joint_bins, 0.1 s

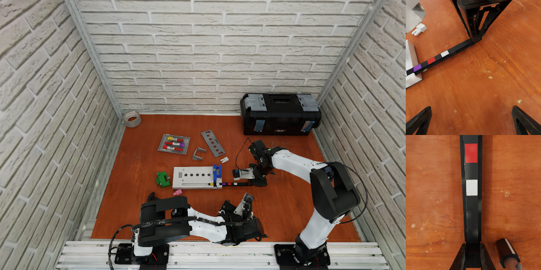R joints 23 102 64 -47 -11 -67, 286 -147 33, -1 20 -98, 100 2 0, 15. L joints -83 108 55 -5 -44 -38, 165 -79 45, 73 -29 -62, -47 -87 -14, 94. Camera -118 80 895, 62 0 -78, 0 -100 1

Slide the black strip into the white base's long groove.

128 128 128 128 128 128 0 128 128 128 128 128 128 255
